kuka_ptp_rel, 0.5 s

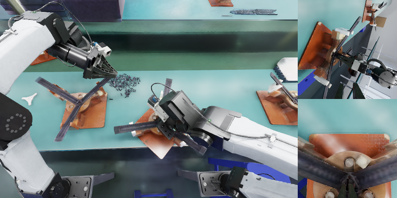R joints 48 80 51 -32 1 3, 224 -64 105, 33 35 -88, 71 -70 -1, 5. L joints -8 121 115 -91 61 -2, 364 111 231, -17 -86 -48, 6 -50 87, 14. Camera 69 -1 586, 47 -3 -88, -3 -100 2

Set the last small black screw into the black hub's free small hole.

R: PTP_REL {A1 -0.09, A2 0.04, A3 -0.50, A4 0.63, A5 -0.04, A6 -0.03}
R: GRIP(0.0)
L: PTP_REL {A1 0.00, A2 0.00, A3 -0.13, A4 0.00, A5 0.00, A6 0.00}
L: GRIP(12.9)
